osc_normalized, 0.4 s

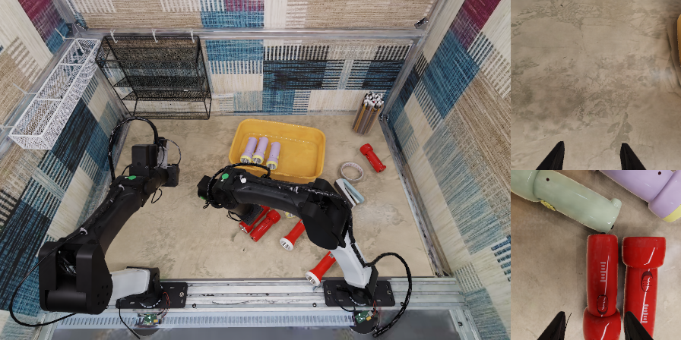R 237 13 79, 27 -25 -93, -69 -72 0, 48. L 356 277 141, 70 -6 -71, -9 -100 0, 47. Camera -158 -4 892, 56 0 -83, -1 -100 -1

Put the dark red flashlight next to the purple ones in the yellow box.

[0.008, 0.002, -0.075, 0.002, -0.008, 0.011, 0.00, 0.000, 0.000, 0.003, 0.000, 0.000, 0.000, 0.01]
